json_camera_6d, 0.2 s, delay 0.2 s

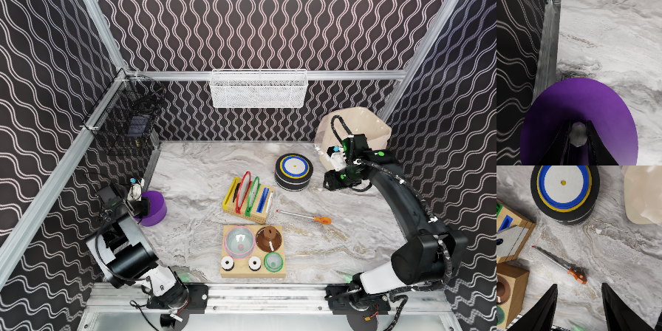R 305 67 807, -15 33 93, 96 -17 21, 52. L -419 152 904, 1 -3 100, 100 0 -1, 19. Camera 870, -1 -63 -77
{"right": {"position": [0.305, 0.067, 0.807], "rotation": [-0.223, -0.931, 0.290, 0.963, -0.166, 0.211], "gripper": 0.052}, "left": {"position": [-0.419, 0.152, 0.904], "rotation": [-0.005, -0.999, -0.032, 1.000, -0.005, -0.009], "gripper": 0.019}}

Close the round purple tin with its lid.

{"right": {"position": [0.305, 0.067, 0.807], "rotation": [-0.224, -0.930, 0.290, 0.963, -0.166, 0.212], "gripper": 0.053}, "left": {"position": [-0.421, 0.160, 0.902], "rotation": [0.001, -0.994, -0.110, 1.000, 0.002, -0.012], "gripper": 0.007}}
